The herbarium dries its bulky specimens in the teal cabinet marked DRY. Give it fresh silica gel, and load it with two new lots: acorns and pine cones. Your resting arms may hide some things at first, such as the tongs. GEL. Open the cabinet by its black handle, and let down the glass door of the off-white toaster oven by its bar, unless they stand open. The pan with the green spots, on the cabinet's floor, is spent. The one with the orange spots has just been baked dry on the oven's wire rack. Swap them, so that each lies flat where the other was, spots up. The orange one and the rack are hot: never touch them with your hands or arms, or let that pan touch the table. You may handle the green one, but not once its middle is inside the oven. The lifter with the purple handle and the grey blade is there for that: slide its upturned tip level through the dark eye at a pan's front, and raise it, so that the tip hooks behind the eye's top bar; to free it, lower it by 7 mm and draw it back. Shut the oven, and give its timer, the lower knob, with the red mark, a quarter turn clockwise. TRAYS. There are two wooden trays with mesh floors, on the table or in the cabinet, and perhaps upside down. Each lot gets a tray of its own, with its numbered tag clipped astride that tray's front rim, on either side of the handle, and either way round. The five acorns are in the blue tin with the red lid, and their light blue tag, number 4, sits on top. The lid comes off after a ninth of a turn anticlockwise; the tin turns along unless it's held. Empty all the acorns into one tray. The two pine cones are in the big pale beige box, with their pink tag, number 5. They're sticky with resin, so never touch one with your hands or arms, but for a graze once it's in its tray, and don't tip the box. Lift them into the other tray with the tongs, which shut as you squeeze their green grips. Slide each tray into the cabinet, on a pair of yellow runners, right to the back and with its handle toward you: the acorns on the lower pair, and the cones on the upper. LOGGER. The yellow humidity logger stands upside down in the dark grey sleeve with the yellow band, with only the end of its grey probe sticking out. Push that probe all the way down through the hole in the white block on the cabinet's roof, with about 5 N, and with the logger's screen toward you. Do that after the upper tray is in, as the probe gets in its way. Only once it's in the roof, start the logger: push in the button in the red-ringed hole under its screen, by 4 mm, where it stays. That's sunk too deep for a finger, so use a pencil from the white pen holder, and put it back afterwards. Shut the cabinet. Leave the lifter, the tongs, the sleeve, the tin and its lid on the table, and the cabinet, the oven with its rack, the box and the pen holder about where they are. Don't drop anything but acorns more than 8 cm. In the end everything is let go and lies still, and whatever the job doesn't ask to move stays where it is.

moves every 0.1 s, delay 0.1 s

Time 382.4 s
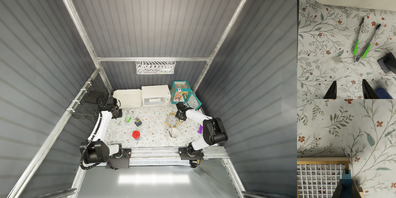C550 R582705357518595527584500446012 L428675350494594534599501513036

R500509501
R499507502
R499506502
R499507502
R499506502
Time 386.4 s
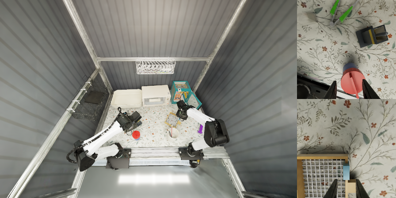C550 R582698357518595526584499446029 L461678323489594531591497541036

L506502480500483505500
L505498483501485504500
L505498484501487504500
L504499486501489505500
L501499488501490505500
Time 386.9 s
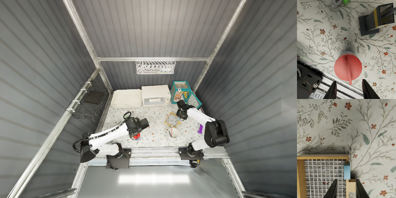C550 R582697357518595526584499446029 L468680315485595528585498553036

L499499490500492505500
L497499491500493505500
L497499491500495506500
L498499491500496506500
L498499491499496506500
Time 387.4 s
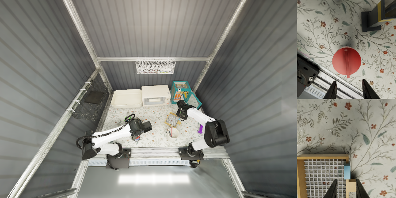C550 R582697357518595526584499446029 L471681312484595527580497560036

L496498493499496506500
L494498494499497506500
L492498495499498506500
L491499495499499506500
L491499495499500506500
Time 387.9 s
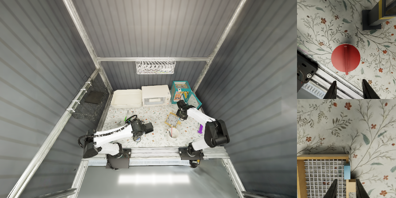C550 R582697357518595526584500446029 L472681311483595527578497562036

L492499495499500506500
L493499497499500505500
L494499499499500504500
L496499500
L498499500
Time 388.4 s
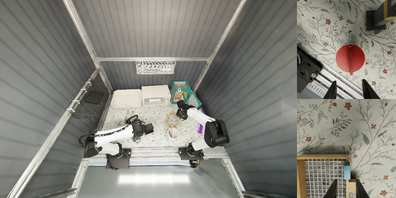C550 R582697357518595526584500446029 L471681309479594525578501563036

hold
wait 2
L500510508
L499519512501499500500
L499520512
L498523511
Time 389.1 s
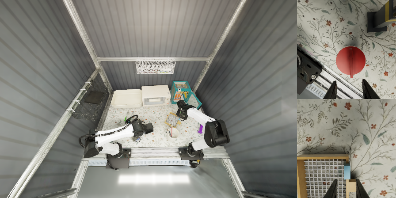C550 R582697357518595526584500446029 L470683310477594525577502564036

L500522509
L499522508
L500520507
L501516507
L501513506
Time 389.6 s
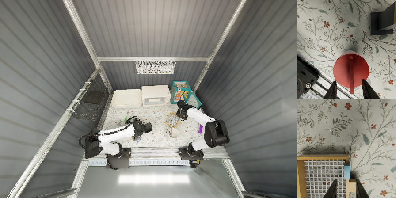C550 R582697357518595526584500446029 L468689313476594525577502564036

L500512505
L498513505
L497514505
L497514505
L499511504
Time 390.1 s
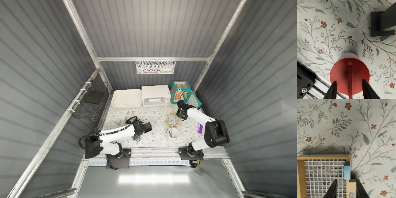C550 R582697357518595526584500446029 L468692314477594525577502564036

L500509503
L500507502
L499506502
L498506501
L498506501
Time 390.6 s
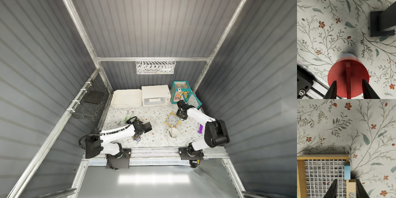C550 R582697357518595526584500446029 L468693315478594526577501563036

L498505501
L500502501
hold
hold
hold
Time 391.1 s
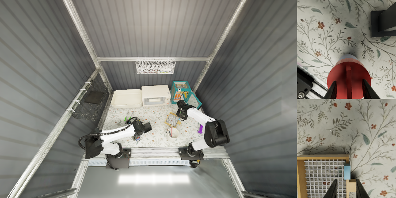C550 R582697357518595526584500446029 L468695315478594526578501563036

hold
L499500500500500500465
L499500500500500500465
L499500500500500500487
hold
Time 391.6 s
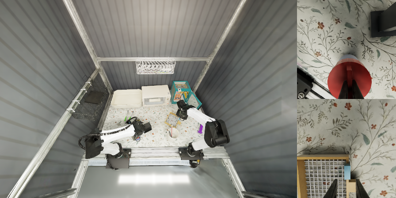C550 R582697357518595526584500446029 L468695315478594526578501563006

hold
hold
hold
hold
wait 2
R491496500504494502540 L499485500500502500496
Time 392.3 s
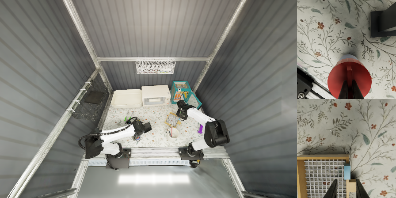C550 R582697357518595526584500446029 L468695315478594526578501563006

R482492500507490504540 L499470501500503500496
R477490500509487505540 L499463501500504500496
R469485500512483507525 L499454505501510499496
R464483502513480508515 L495452506500515501496
R459482501515478509500 L492455507500520502496
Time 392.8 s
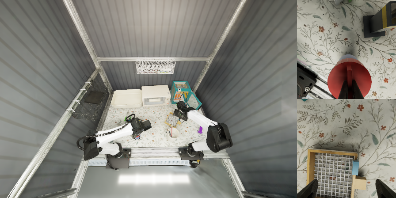C550 R577695357511593536589507455091 L468685316481594527581499559006

R457480503516476510500 L492459507500523502496
R456480503516476510500 L492466507500524502496
R456479504517476510500 L493468508500525502496
R455479504517475510500 L496469510500526502496
R455478503517475510500 L498469511500526501496
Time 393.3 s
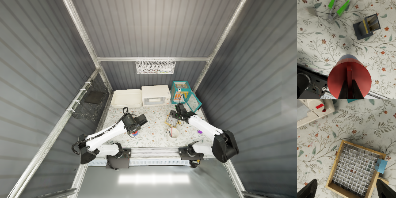C550 R564690357491585552596521482092 L465673320487594531593501537006

R454477504518475510500 L501470511500527500496
R453476503519475511500 L502472511500527499496
R453476502519474511500 L504474512501527498496
R452475502520474511500 L505475514501527497496
R452474502520474511500 L507476516501528497496
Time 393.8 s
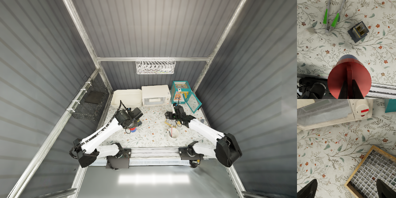C550 R549686358466572561594532515092 L463664326494594532600504508006

R451473501521474512500 L510477518502528496496
R452474501521474512500 L512479519502529496496
R451475500521473511500 L514481522502529496496
R451477499520473511500 L516482525502529495496
R451476498521473511500 L518481527503529495496
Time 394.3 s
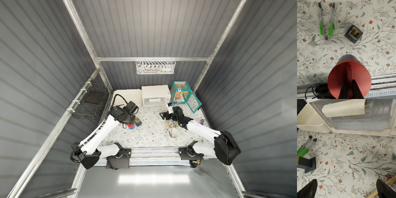C550 R536682360445557561583536542092 L461660331501595530598504482006

R452476496521473512500 L519482528504529494496
R452476495522472512500 L519482529505529494496
R453475493522472512500 L519483531505528493496
R453475492523472512500 L519483532506528493496
R453472491523472513500 L520483533506528493496
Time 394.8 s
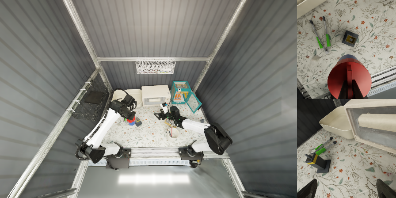C550 R519680361423539550562533571092 L463657340510596525588503452006

R453470492524472514500 L520484533506528493496
R453466493525472515500 L520484533506528493496
R454465492526472515500 L520485533506528493496
R458467490524474514500 L519486530506527493496
R463470488522476512500 L518487526505525493496
